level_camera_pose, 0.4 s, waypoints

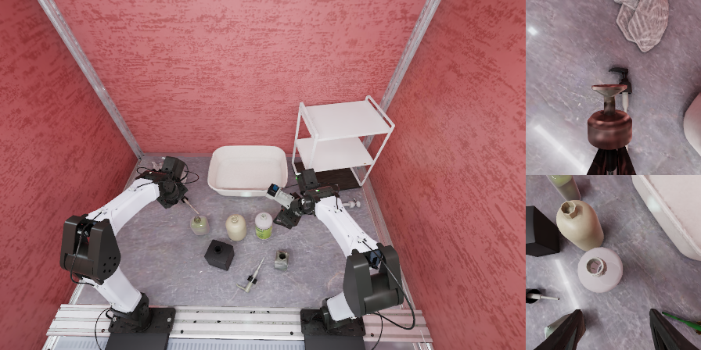R 60 738 424, -53 81 24, 47 5 88, 65. L -352 762 516, -22 89 40, 69 -15 71, 9. Camera 898, 0 77 64, 100 0 0
R515684356447581524547505588065 L412691379478589540569485571009

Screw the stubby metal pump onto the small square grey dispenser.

R511680346443581509531512594065 L425686373480579557580480556003
